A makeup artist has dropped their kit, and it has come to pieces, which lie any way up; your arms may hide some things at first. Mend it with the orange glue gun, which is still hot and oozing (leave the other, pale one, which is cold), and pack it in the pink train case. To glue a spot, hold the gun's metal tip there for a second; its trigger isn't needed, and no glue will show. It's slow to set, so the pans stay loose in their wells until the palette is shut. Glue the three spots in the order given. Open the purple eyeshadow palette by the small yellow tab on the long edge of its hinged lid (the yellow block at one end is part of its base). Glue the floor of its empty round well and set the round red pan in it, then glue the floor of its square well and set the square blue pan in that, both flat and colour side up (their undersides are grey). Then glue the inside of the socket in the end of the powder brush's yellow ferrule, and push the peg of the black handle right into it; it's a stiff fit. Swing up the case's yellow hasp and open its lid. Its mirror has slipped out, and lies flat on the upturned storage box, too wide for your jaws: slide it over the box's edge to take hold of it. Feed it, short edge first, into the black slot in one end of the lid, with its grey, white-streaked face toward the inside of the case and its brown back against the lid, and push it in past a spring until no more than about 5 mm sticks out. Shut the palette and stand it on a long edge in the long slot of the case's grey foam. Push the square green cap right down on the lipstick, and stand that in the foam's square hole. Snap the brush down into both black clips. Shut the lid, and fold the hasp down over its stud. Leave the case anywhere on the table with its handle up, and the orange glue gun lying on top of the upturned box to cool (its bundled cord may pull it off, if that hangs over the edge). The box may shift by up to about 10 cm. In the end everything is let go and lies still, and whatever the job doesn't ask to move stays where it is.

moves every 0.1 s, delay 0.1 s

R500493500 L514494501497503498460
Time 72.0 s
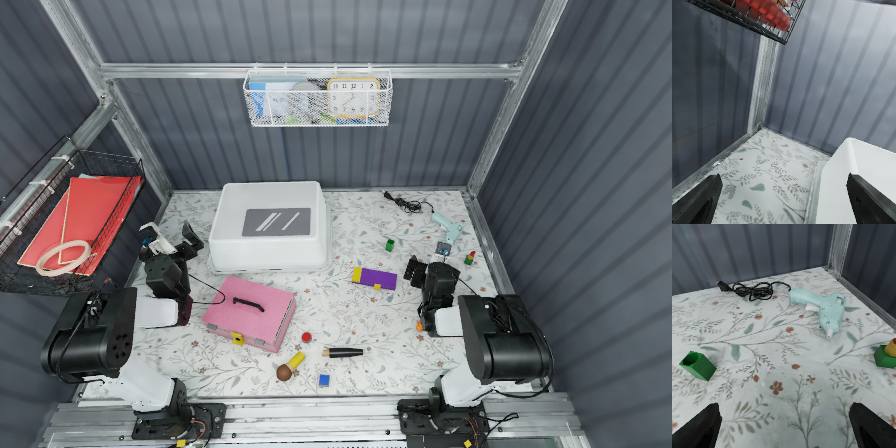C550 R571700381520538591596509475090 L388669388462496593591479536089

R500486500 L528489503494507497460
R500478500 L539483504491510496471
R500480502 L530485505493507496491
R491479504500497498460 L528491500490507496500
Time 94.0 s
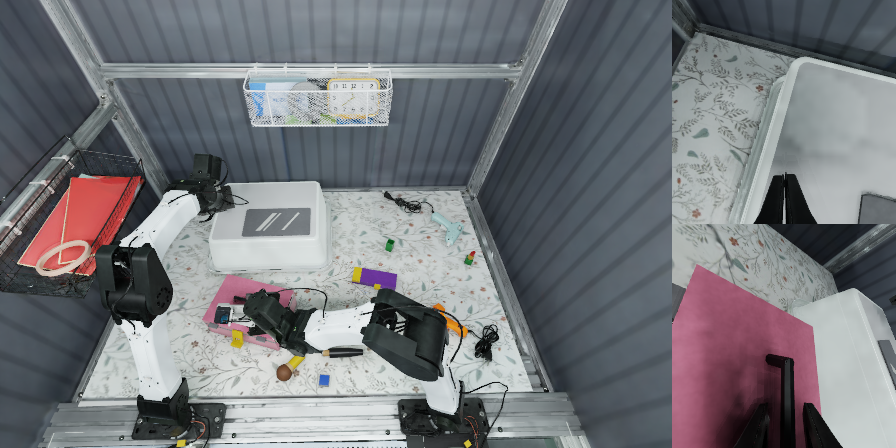C550 R443693348436547561520434572023 L413675418482578560596500528000

hold
hold
R500500500499499500478
R500500500499500500478
R500500500499500500490
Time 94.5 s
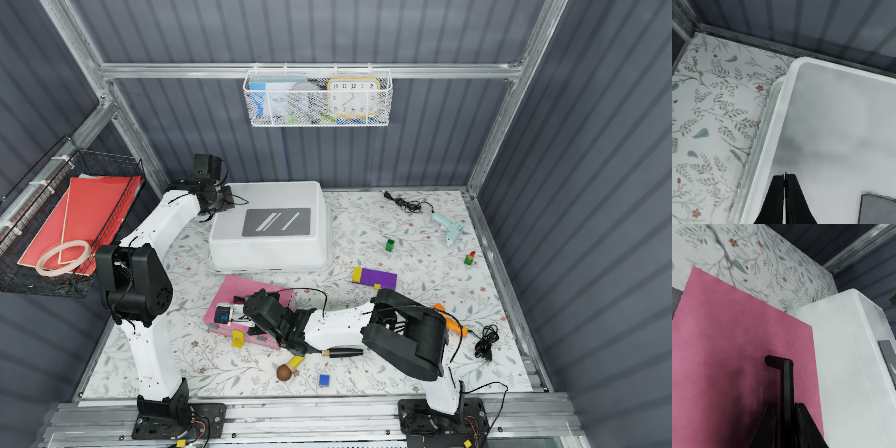C550 R443693348436547561521434573011 L413675418482578560596500528000

R500500500500500500491
R500500500500500500491
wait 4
R501497500494500501491
R501493501488500503491
R501490501482500505491
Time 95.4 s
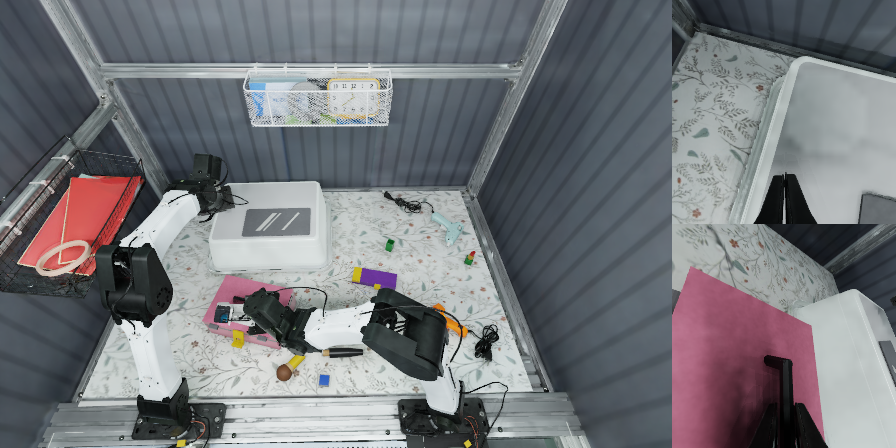C550 R443693349436549559520436574011 L413675418482578560596500528000

R502487501479500507491
R503484500477500508491
R504481499476501509491
R504481498475501509491
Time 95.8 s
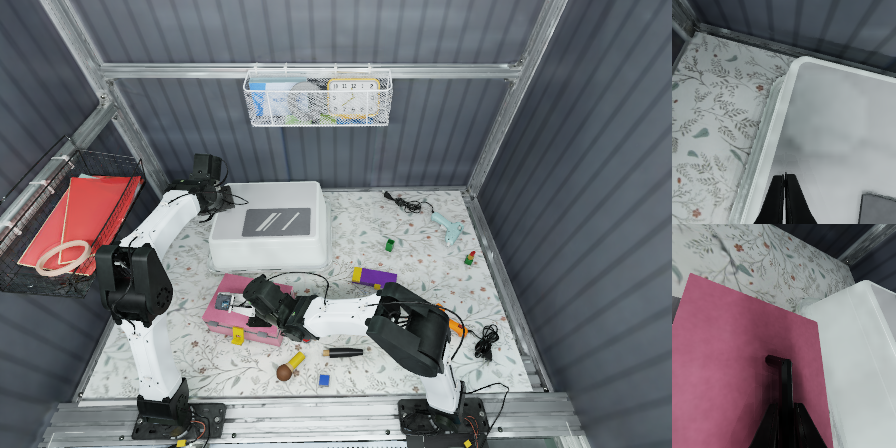C550 R443692351434556550522451584010 L413675418482578560596500528000

R504481497474501510491
R504482497473502510491
R504483497473502510491
R503484496472501510491
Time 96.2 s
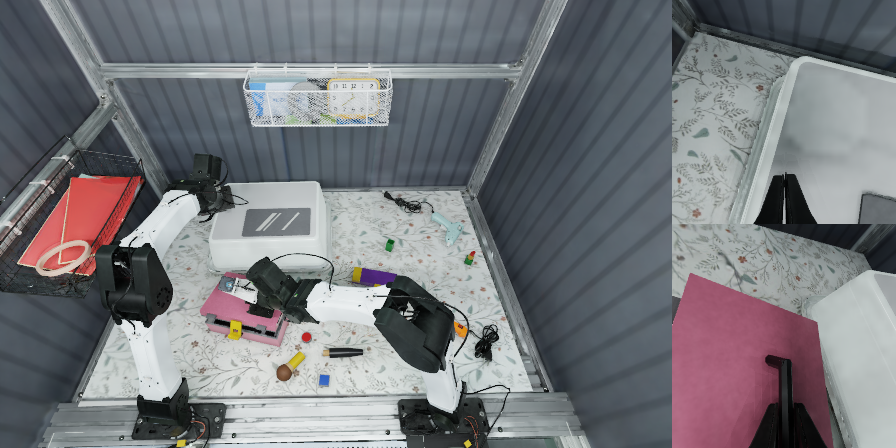C550 R443689353431561539525469592010 L413675418482578560596500528000

R503486495472501510491
R502488494471501510491
R501489493471500510491
R499491493471499510491
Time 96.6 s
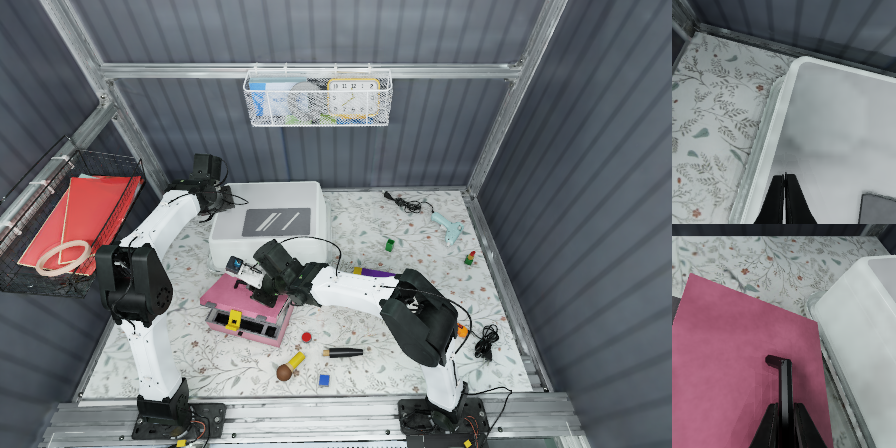C550 R445686355428564528529491595010 L413675418482578560596500528000

R497493493472499510491
R497494493472499510492
R496496491471498510491
R495498490470497510492
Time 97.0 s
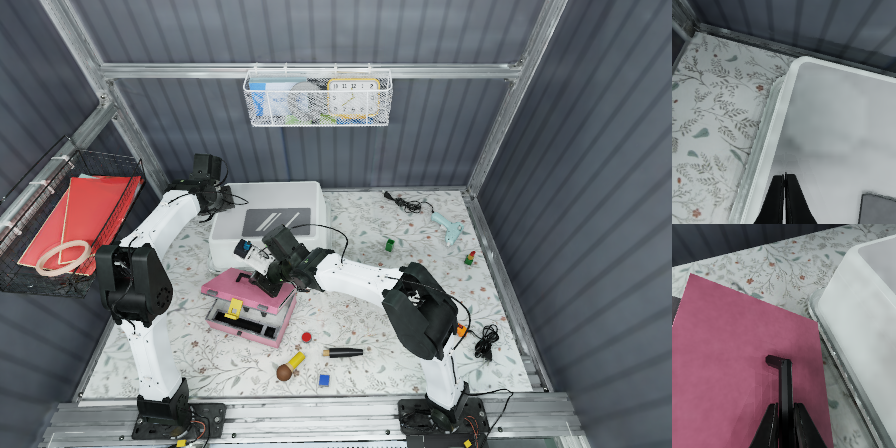C550 R446684359424563518531511594010 L413675418482578560596500528000

R495499489469496510492
R495501488469496510492
R495503488469496509492
R496505489469495509492
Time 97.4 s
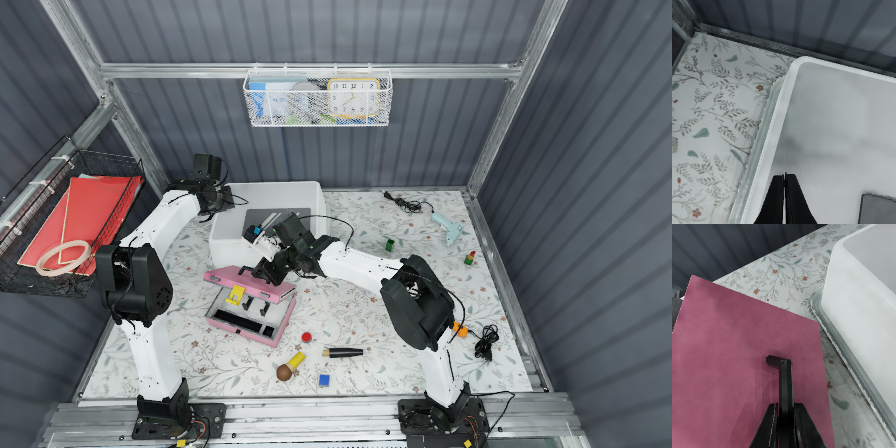C550 R447683362420559507532533589010 L413675418482578560596500528000

R496507489469494509491
R498509490469494508491
R498510490470494508491
R498512490470494508491
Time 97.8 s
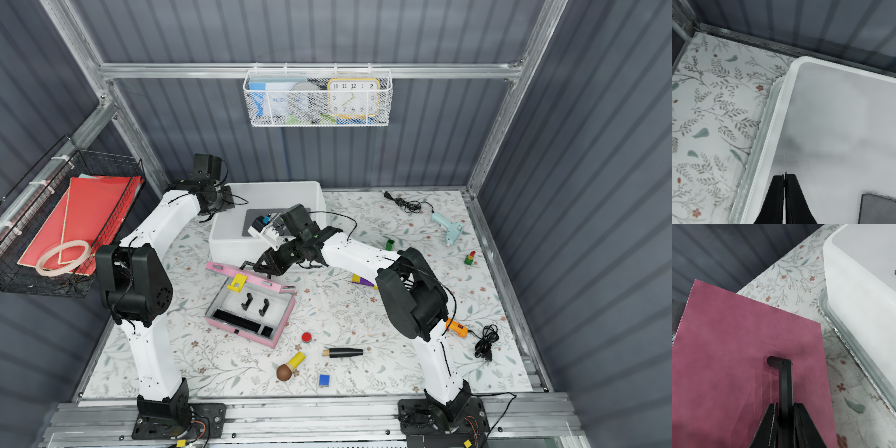C550 R448683365415552495528554579010 L413675418482578560596500528000

R498514490470494507491
R498515490472494507491
R498516488474494506491
R499516487477494505491
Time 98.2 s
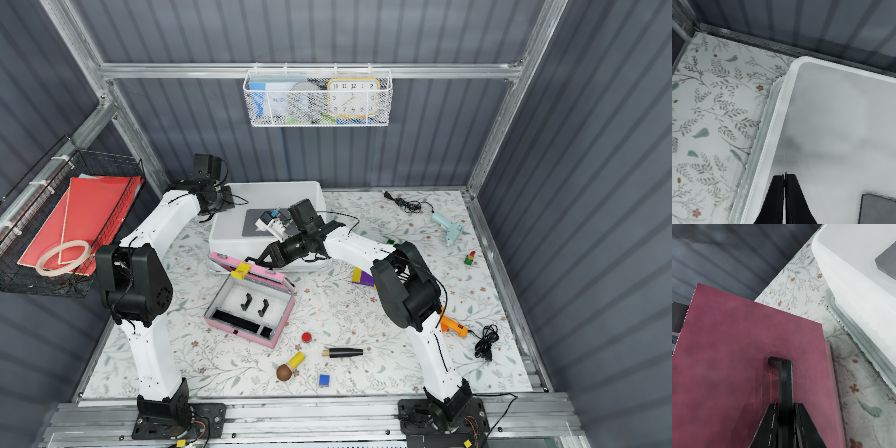C550 R448684368411543485523572566010 L413675418482578560596500528000

R498517487479494504491
R499518488480494504491
R500519489480494503491
R500518488484495502491
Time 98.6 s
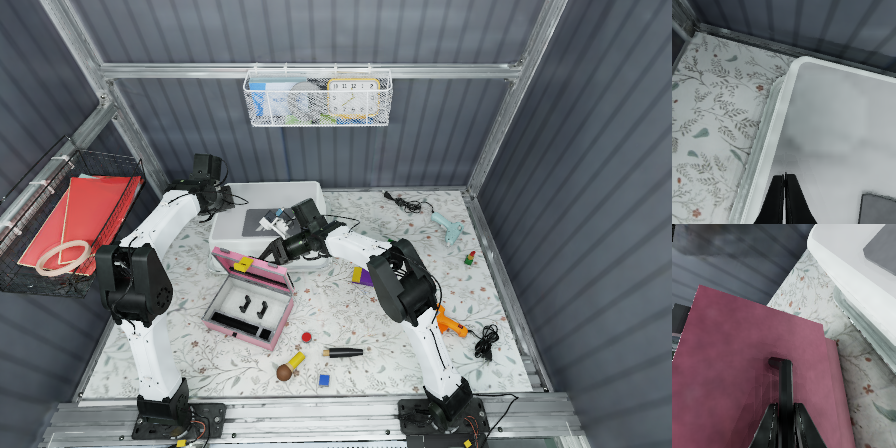C550 R448684369409535478518582555010 L413675418482578560596500528000

R499517487488495501491
R499516485491495500491
R499516485493495500491
R499515485494495499491
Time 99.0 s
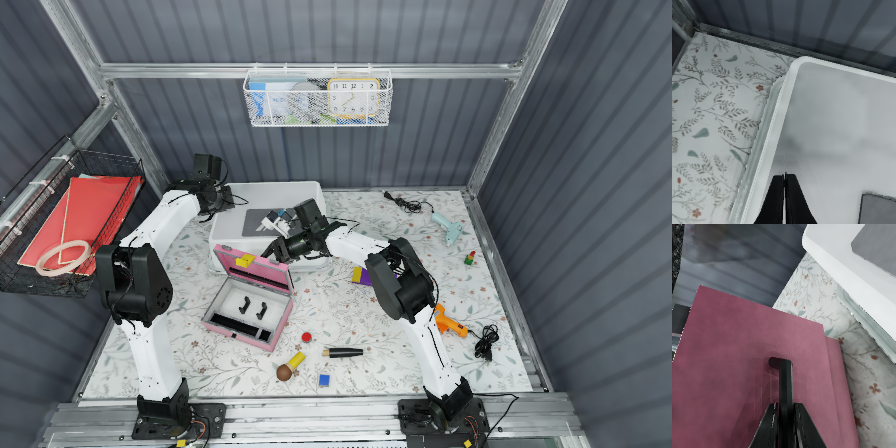C550 R448685369409533476517585550010 L413675418482578560596500528000

R500515486494495499491
R500515487495496499491
R500515489496497498491
R500514491497498498491
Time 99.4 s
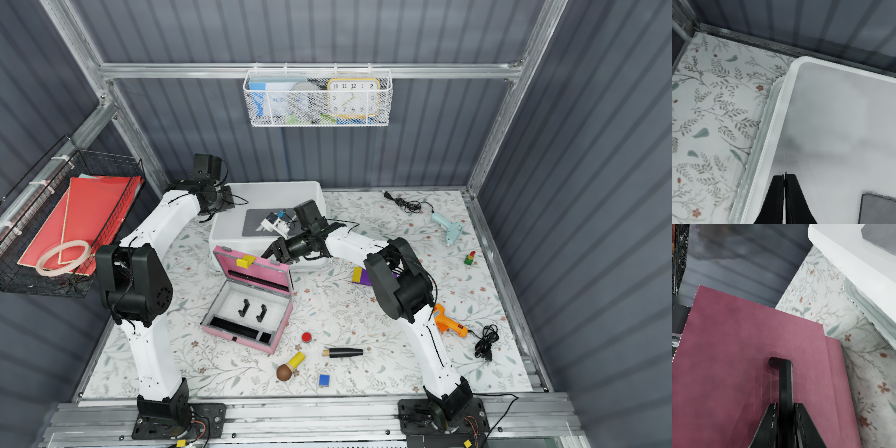C550 R448685368409530472514587547010 L413675418482578560596500528000

R500514494498499497491
R500514495499500497491
R500514496500500497491
R500514497500500497491
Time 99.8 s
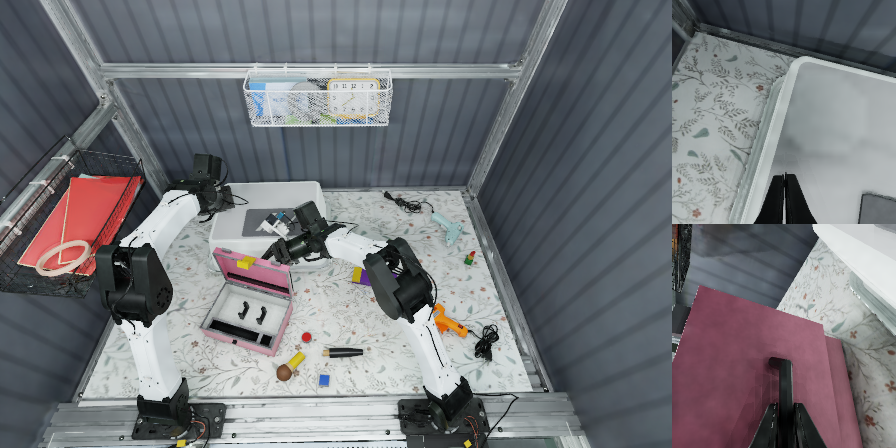C550 R448685367409529470513588546010 L413675418482578560596500528000

R500514497500501496491
R500513497500501496491
R500513497500501496491
R500513498500501496491
R500513498500501496491
R500513498500501497491
R500513498500501497491
R500513498500501497491
R500513498501501496491
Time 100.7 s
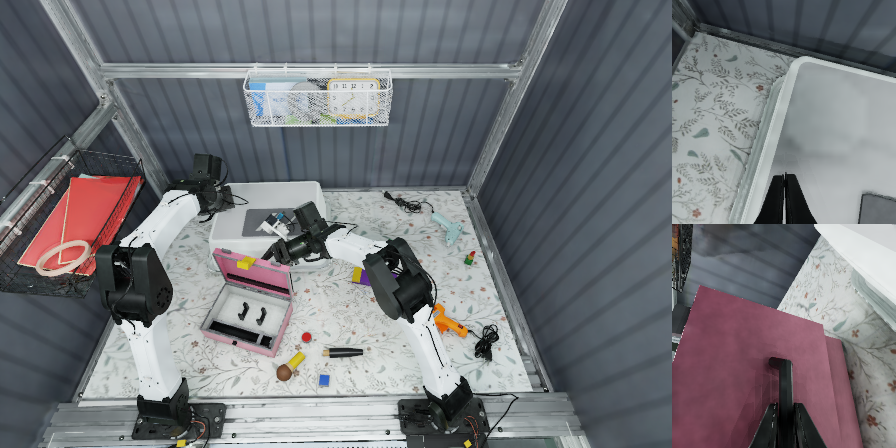C550 R448685366409528470512588545010 L413675418482578560596500528000

R500513499501501496491
R500513499501501496514
R500513499501501496513
R501512499501501496511
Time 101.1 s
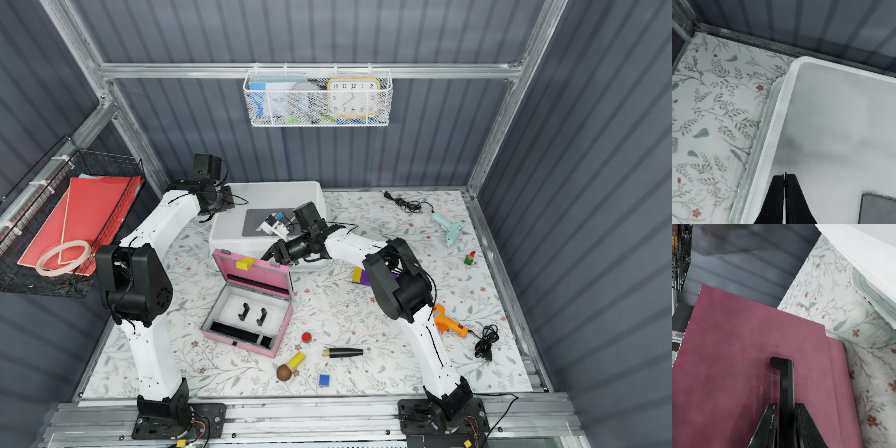C550 R448687365409529469512588546022 L413675418482578560596500528000

R502506502500502497500
R502505502499503496500
R501505502499503497500
R510502505499503497500
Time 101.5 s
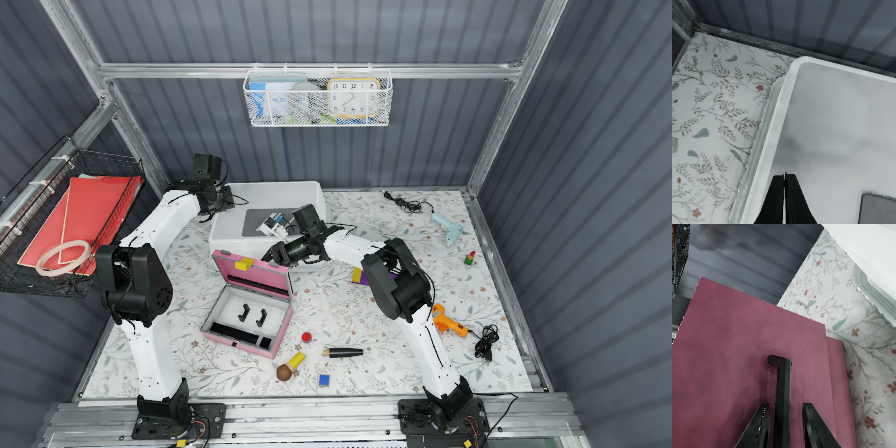C550 R448687365409528469511587548022 L413675418482578560596500528000

R518499507499503497500
R523497509499502496500
R522497507498502496500
R522494508498502497500
R519489508
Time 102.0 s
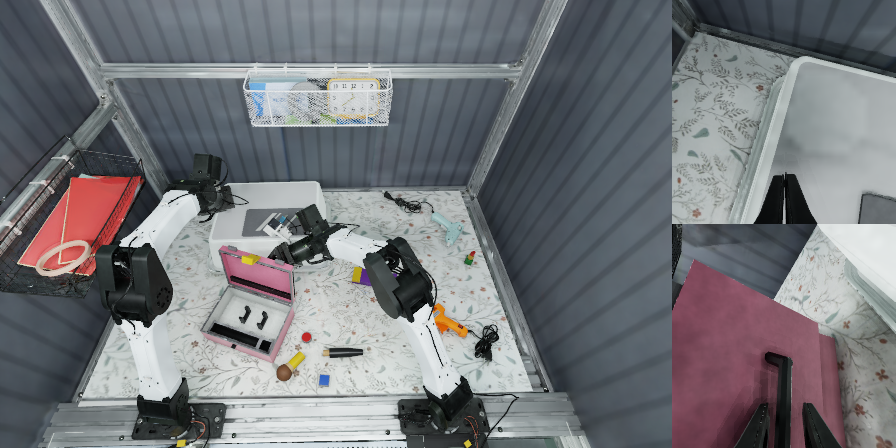C550 R451689366410531469514587547023 L413675418482578560596500528000

R517485508
R517483509
R517481509
R516479510
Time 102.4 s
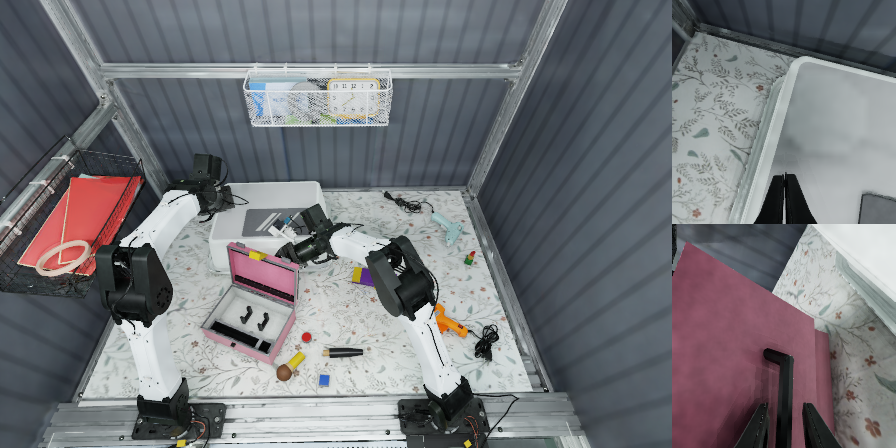C550 R455690366411533468516587546023 L413675418482578560596500528000

R515476510501502502500
R513474510502502503500
R510473510502502504500
R507472509503502504500
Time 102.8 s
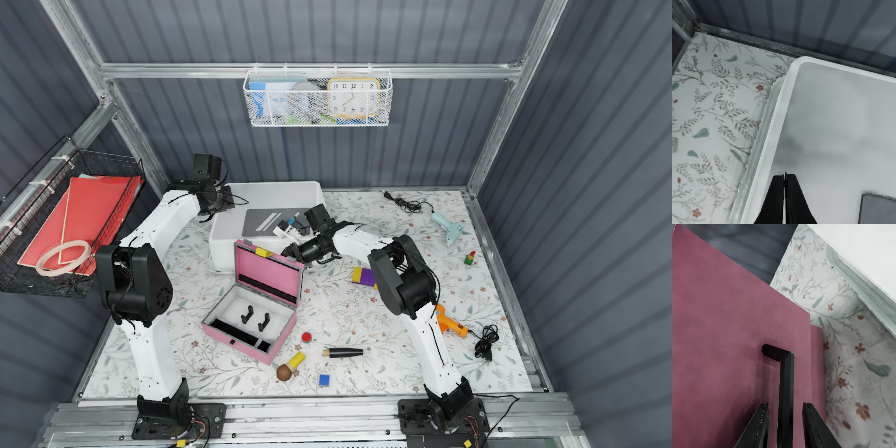C550 R457692366412534468518588544023 L413675418482578560596500528000

R505471509503502505500
R505471509503502505500
R505471509503502505500
R505471509503502505500
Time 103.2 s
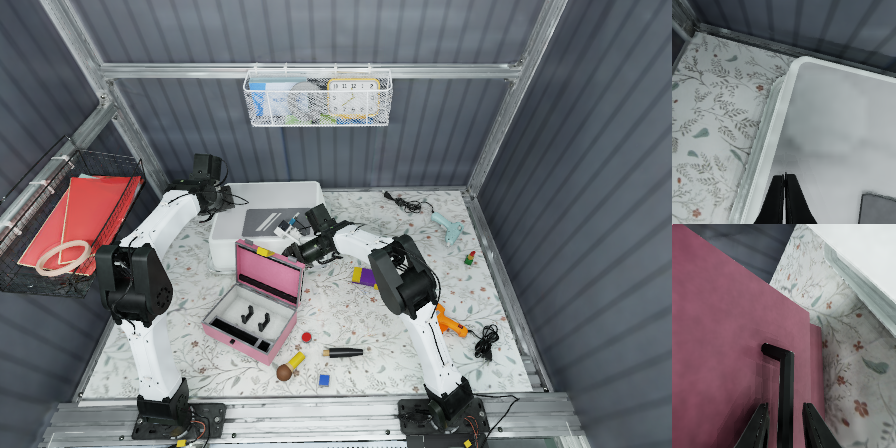C550 R458692367412534468518588544023 L413675418482578560596500528000

R503473507503501505500
R500479505503500504500
R498488502501500503500
R497493501
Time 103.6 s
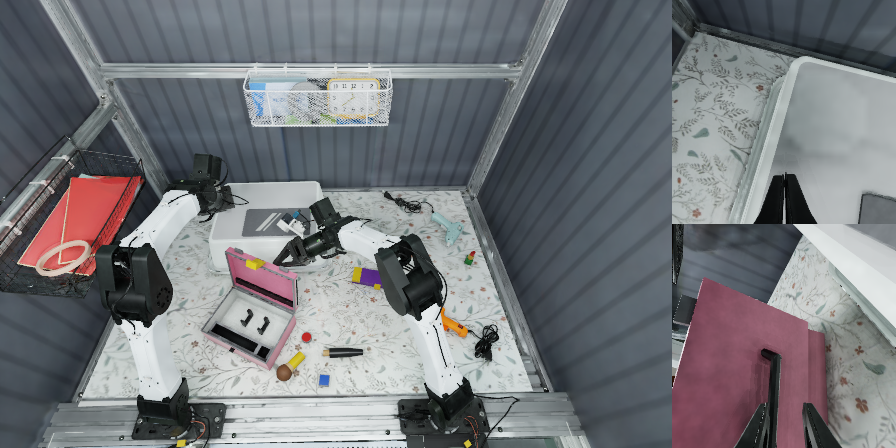C550 R459686369410533470517587546023 L413675418482578560596500528000

R497495500
R497496500
R498496500
R498497500
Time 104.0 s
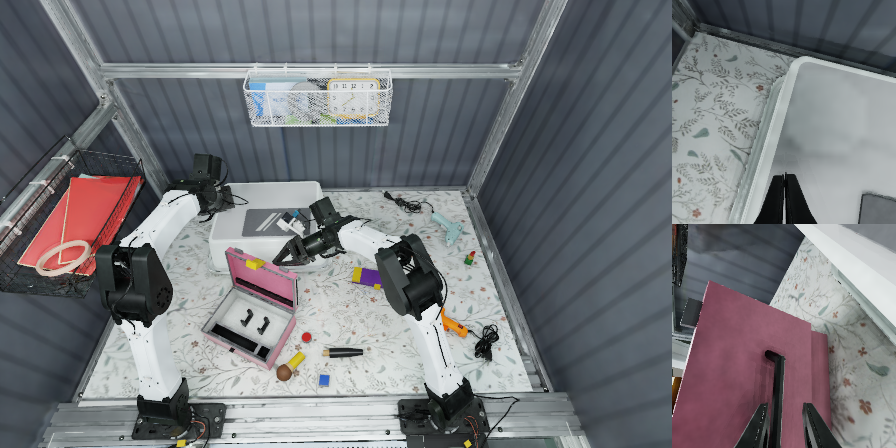C550 R459685369410532470516588545023 L413675418482578560596500528000

R498498500
hold
hold
hold
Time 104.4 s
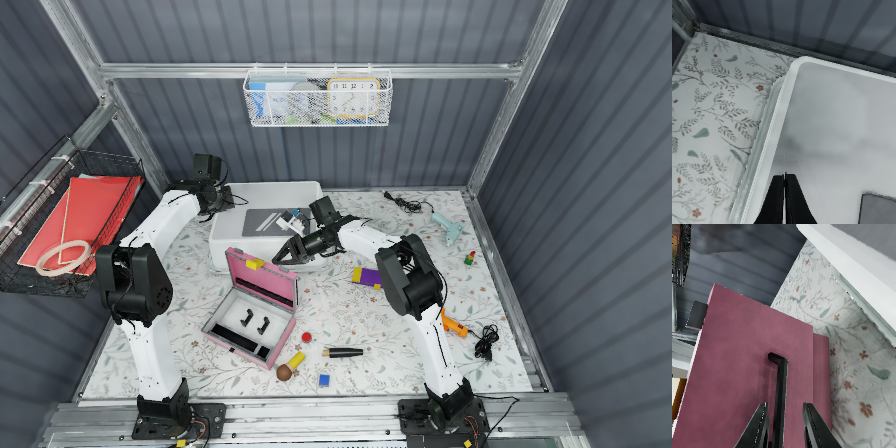C550 R459685369410531470515588546023 L413675418482578560596500528000

hold
R508491510498504500500 L509500500500502500500
R515482519496509501500 L518500499500503500500
R520473526495512501500 L526500499500505500500
R518476523496510502500 L523499499500505500500
R521483523494512502500 L528500498500506500500
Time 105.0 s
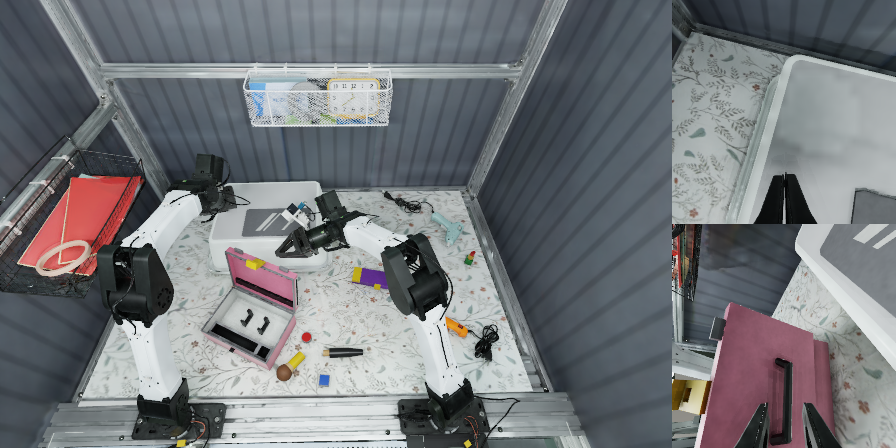C550 R463677375407529478517589542023 L417675418484578561597500525000

R524491523492513502500 L529500498500506500500
R526496523490514501500 L530500498500506500500
R532497528490516502500 L524500498500505500500
R534499529490517504500 L515500499
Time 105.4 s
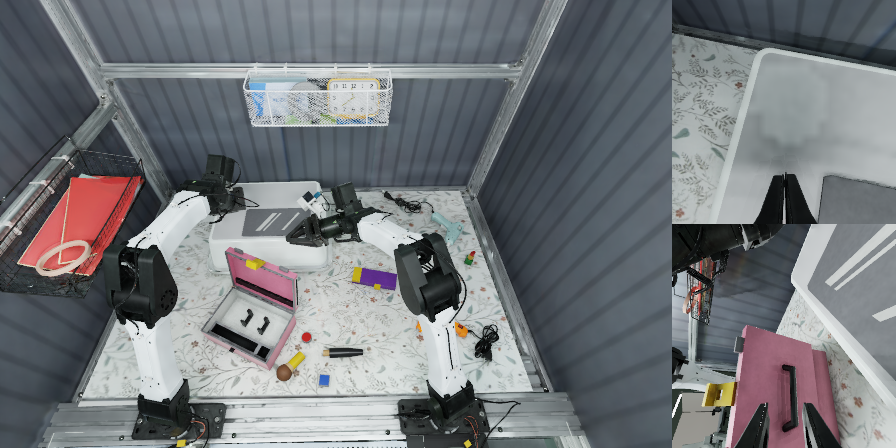C550 R471673383404525488520592533023 L425675417487578561598500520000

R531502524491515504500 L507500500
R533503523491515505500 L505500500
R535501522492516506500 L505500500
R533500519493515506500 L505500500
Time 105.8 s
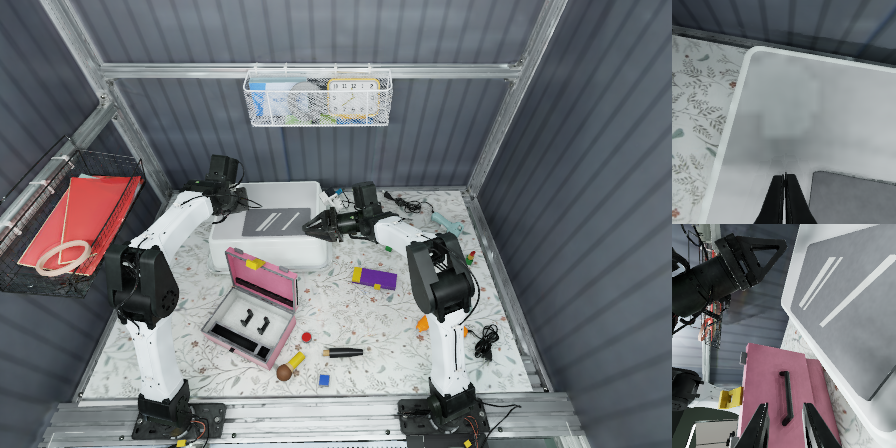C550 R481674389402520501520596521023 L425675417487578561598500520000

R537498517493515507500 L505500500
R539497516494515508500 L504500500
R537499512494514507500 L503500500
R539502511494514508500
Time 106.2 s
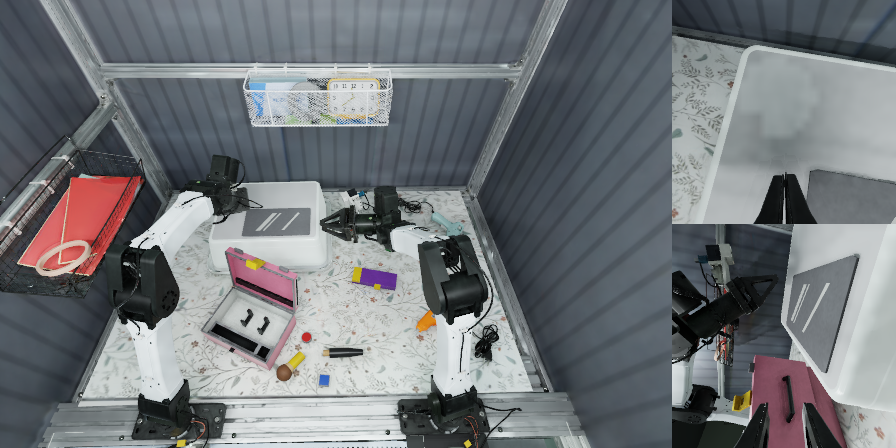C550 R493673394402515515516598510023 L426675417488578562598500519000

R538505508494514509500
R538508506494514509500
R533510503495512508500
R526509502497510507500
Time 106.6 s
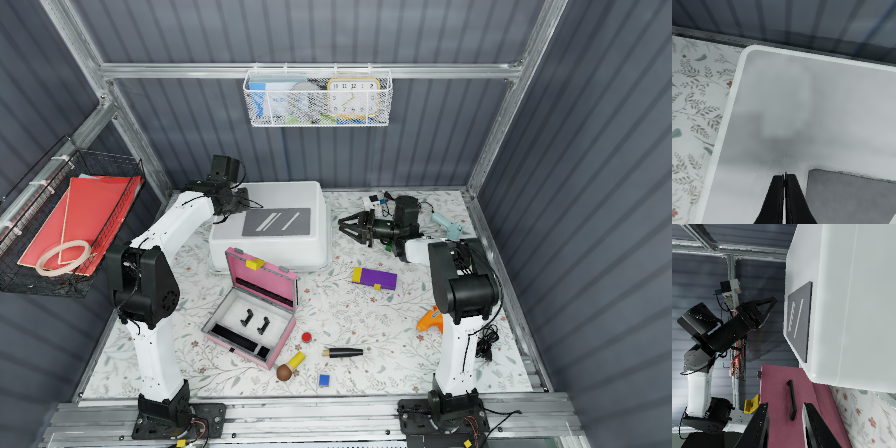C550 R505676395404509526509600500023 L426675417488578561598500519000

R520509500499508506500
R517511500499507505500
R515513501499506504500
R513516501498506503500
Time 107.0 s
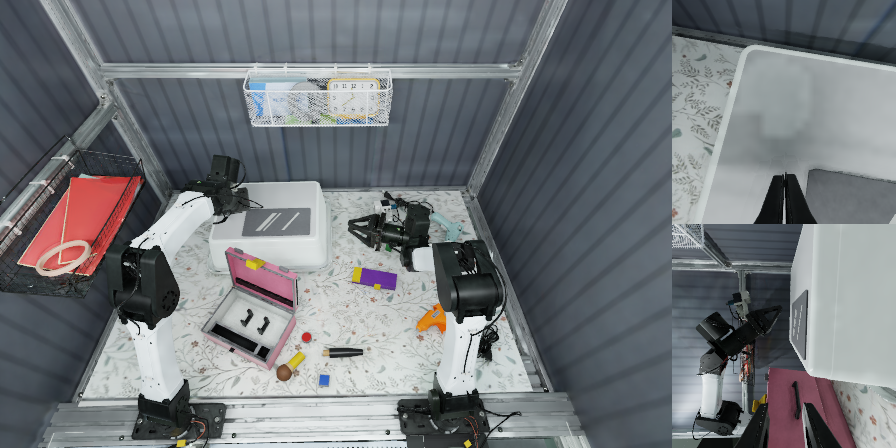C550 R510675395405503531503600500023 L426675417488578561598500519000

R512519501496505502500
R511523501495505502500
R511525501494505502500
R511527501494505502500
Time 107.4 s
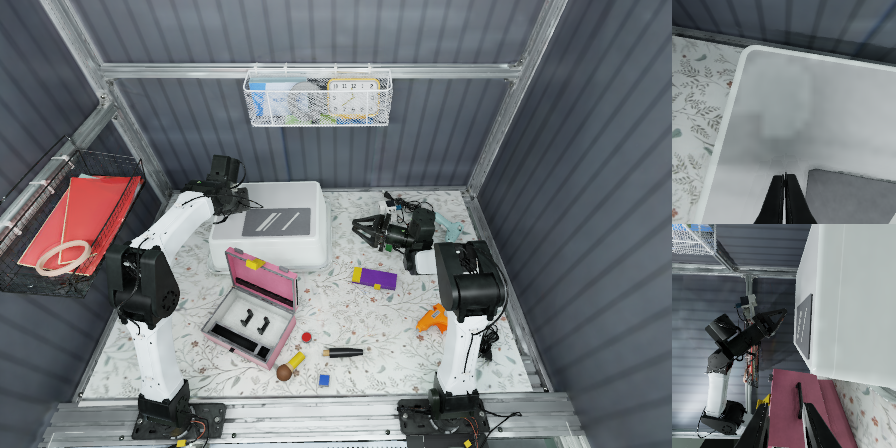C550 R512675395406500533501600501023 L426675417488578562598500519000

R509525501495505501500
R506521501495504500500
R504519501496503500500
R504519502496503500500
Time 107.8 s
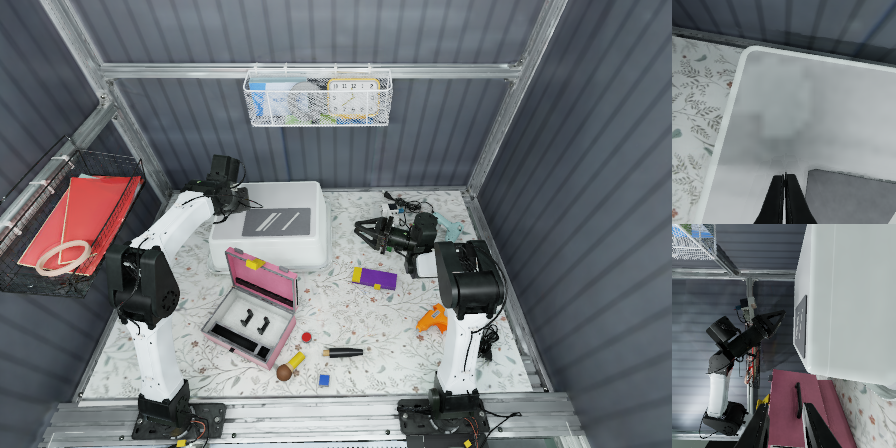C550 R514676394406500534500600500023 L426675417488578562598500519000

R504519502496503500500
R504520502495503500500
R504518502495503500500
R503512502497503500500
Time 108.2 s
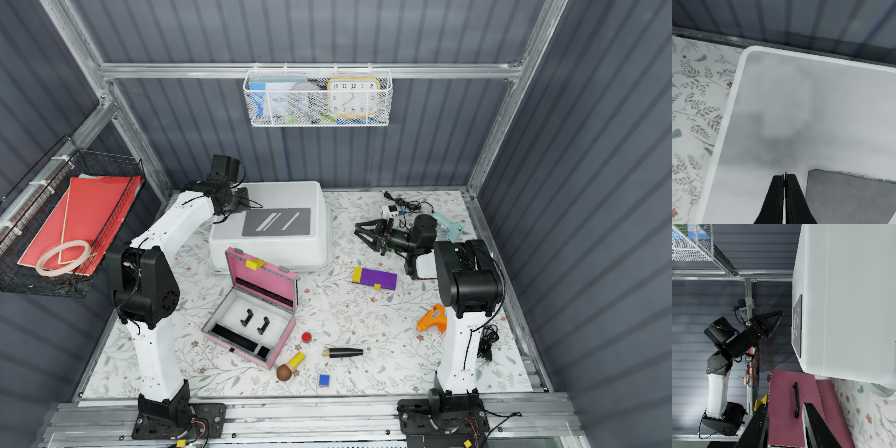C550 R514680394406501535499600497023 L426675417488578562598500519000

R502504502
R501500502
hold
hold
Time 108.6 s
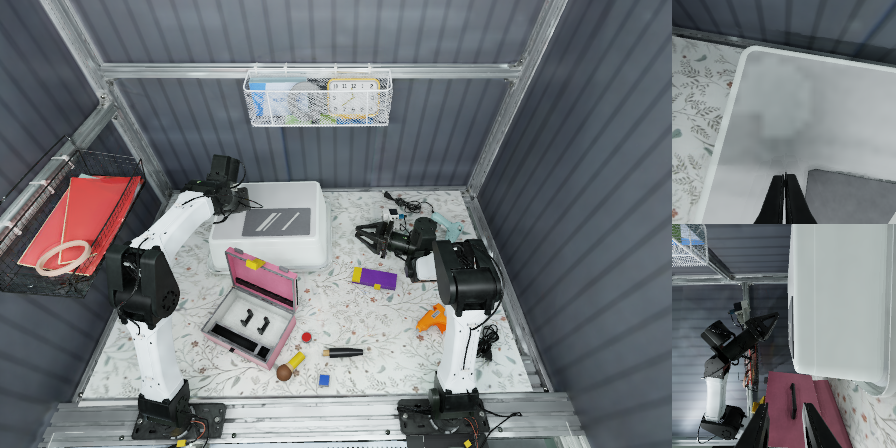C550 R514681394407501536499600497023 L426675417488578562598500519000

hold
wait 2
L502507500
L504514500
L505520500
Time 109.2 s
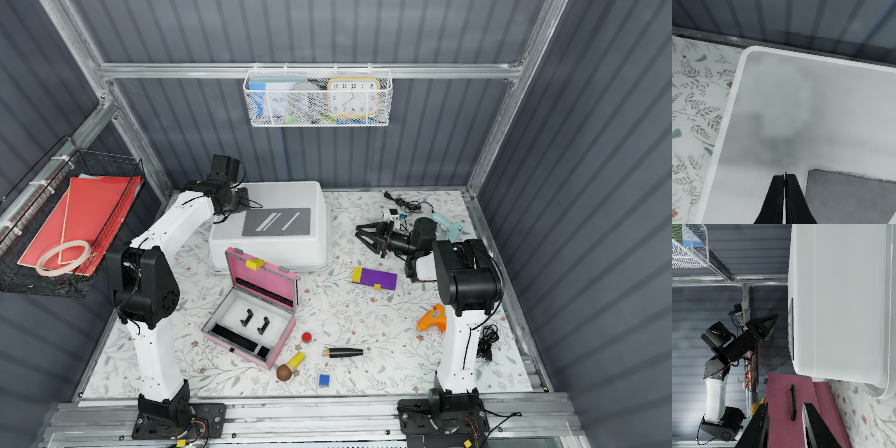C550 R514681394407501537499600497023 L426675417488578562598500519000

L507527499
L506526499
L504523500
L502518501
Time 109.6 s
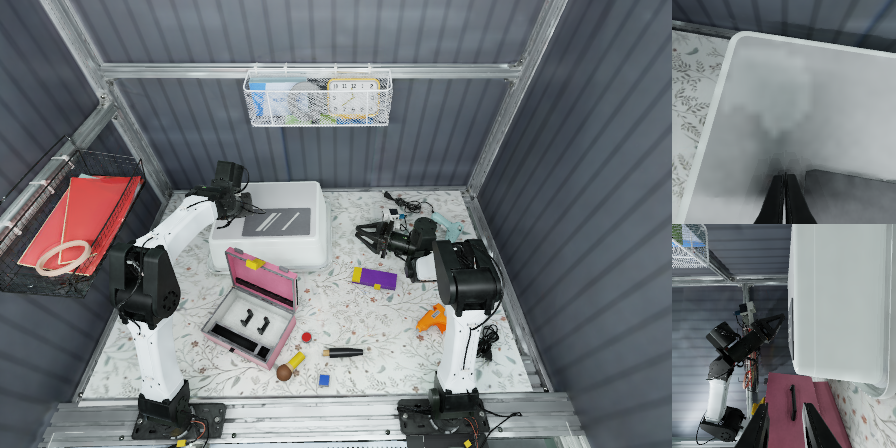C550 R514681394407501537499600497023 L428680417489578561598500518000

L500516501
L500514500
L500514500
L500513499
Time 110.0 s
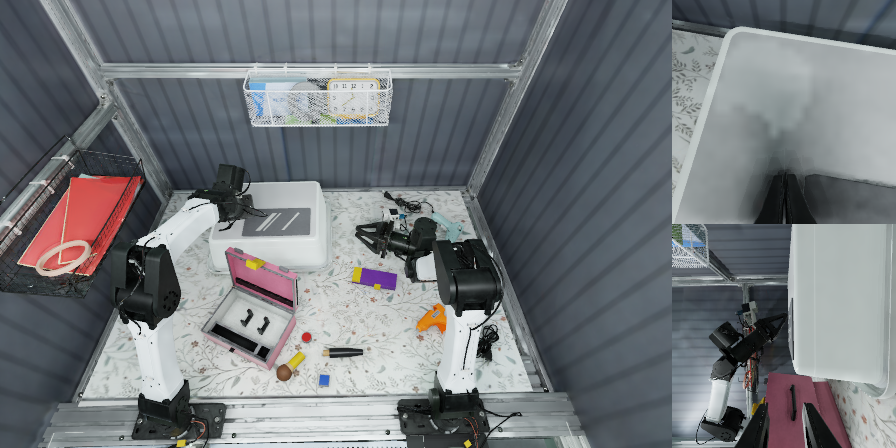C550 R514681394407501537499600497023 L428682417489577562598499518000

L500512499
L505512499
L510512499
L515511501
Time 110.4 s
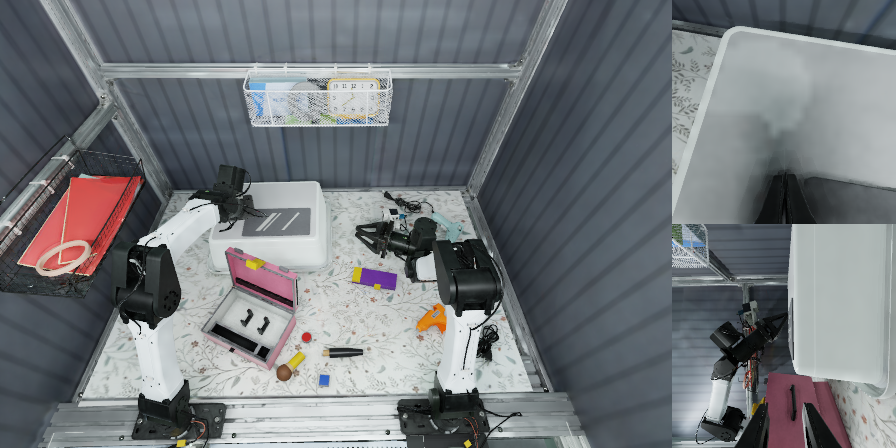C550 R514681394407501537499600497023 L429682418489577563598499519000

L517510502
L518510503
L518510502
L517510501497499501500
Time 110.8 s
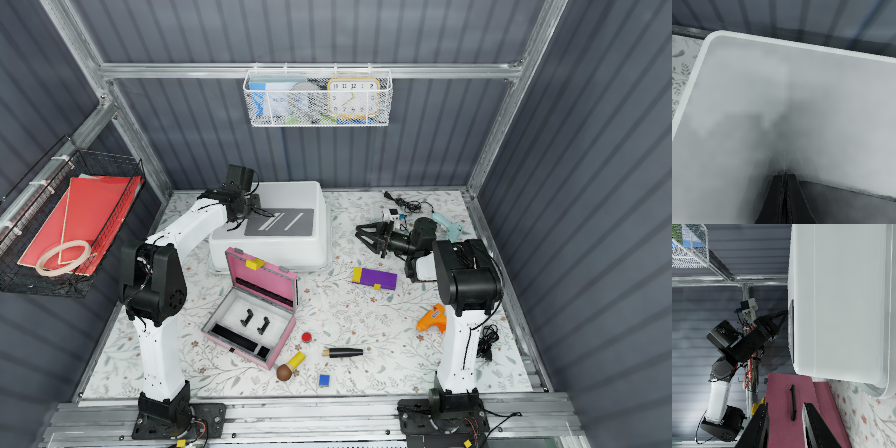C550 R514681394407501537499600497023 L434682420489576564598499519000

L517510499496499501500
L517510499496499501500
L517510498496499501500
L517511498496499501500
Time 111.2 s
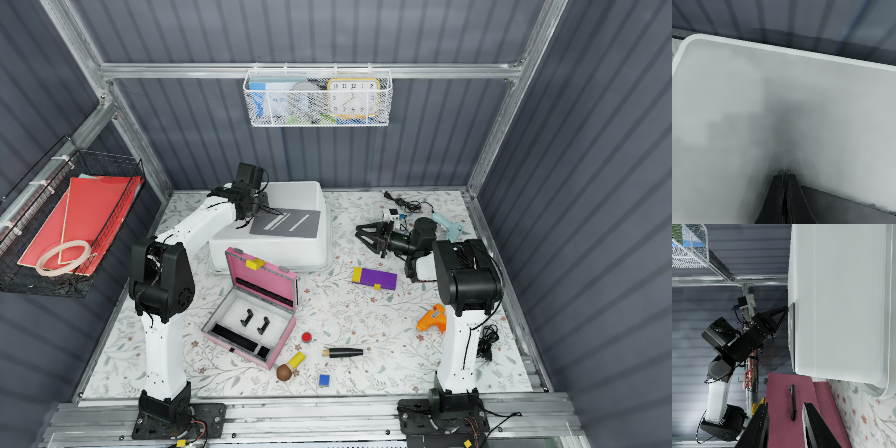C550 R514681394407501537499600497023 L439682422488575565598499519000

L517511497496500501500
L518511497495500501500
L518511496495500501500
L518511496495500502500
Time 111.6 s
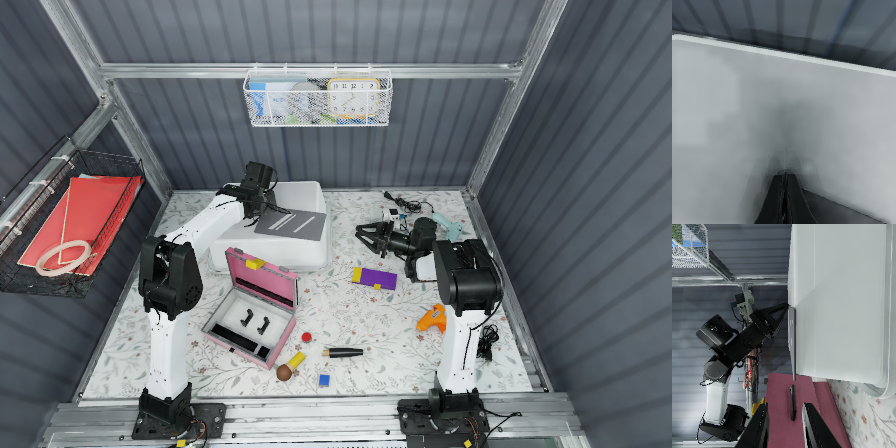C550 R514681394407501537499600497023 L445682423489575565598498519000

L517512495495500502500
L517512495495499502500
L517513494495499502500
L517513494495499502500
